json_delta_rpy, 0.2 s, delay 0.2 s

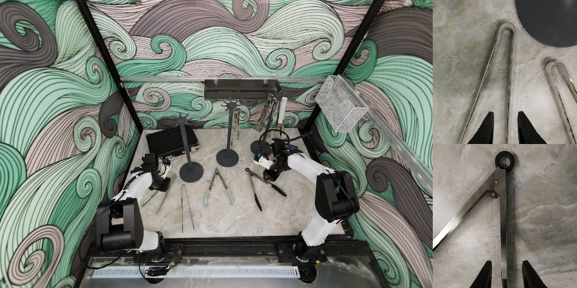R 343 -211 66, 17 18 -97, 76 -65 1, 32. L 284 321 69, 27 -7 -96, -26 -97 0, 26. Camera -130 60 887, 65 0 -76, 0 -100 0

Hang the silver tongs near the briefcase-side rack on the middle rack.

{"right": {"position": {"x": 0.3, "y": -0.2, "z": -0.6}, "rotation": {"roll": 0.2, "pitch": 0.0, "yaw": 0.1}}, "left": {"position": {"x": 0.3, "y": 0.1, "z": 0.1}}}
